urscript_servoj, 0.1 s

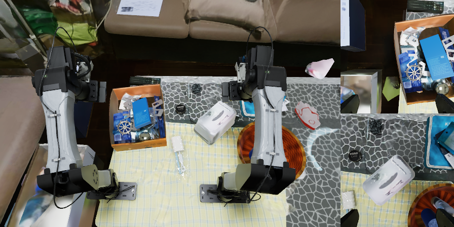R joints -5 79 96 -81 -4 -8, 292 -246 287, 44 3 -90, 6 -100 0, 92. L joints 13 76 98 -84 6 11, 269 274 307, 48 1 -88, 1 -100 0, 92. Camera -162 -22 899, 52 2 -86, 3 -100 -1
servoj([-0.0933, 1.3739, 1.6692, -1.4104, -0.0644, -0.1387]) # right
rq_move(0) # right
servoj([0.2234, 1.3201, 1.7018, -1.4649, 0.1003, 0.1905]) # left
rq_move(0) # left

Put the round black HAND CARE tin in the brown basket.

servoj([0.0358, 1.4322, 1.6332, -1.3654, 0.0035, -0.0162]) # right
rq_move(13) # right
